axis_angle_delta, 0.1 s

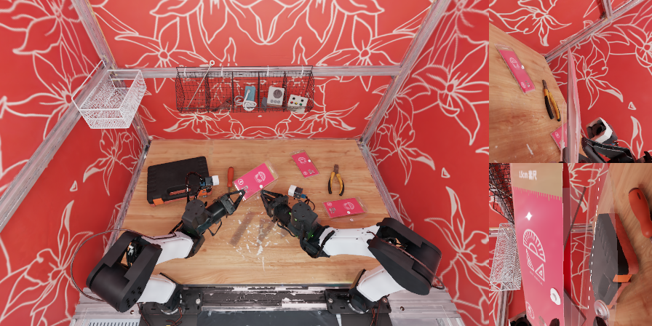R 303 -9 168, 79 61 -11, -9 -6 -99, 22. L 298 74 188, 65 -76 1, -42 -35 84, 9. Camera -133 58 875, 64 0 -77, 0 -100 -1

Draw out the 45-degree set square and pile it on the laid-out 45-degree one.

right position: 0.0 0.0 0.0; gripper: 2.2
left position: -0.2 -0.1 0.2; rotation: 0.47 -0.70 -0.54 0.8; gripper: 0.5
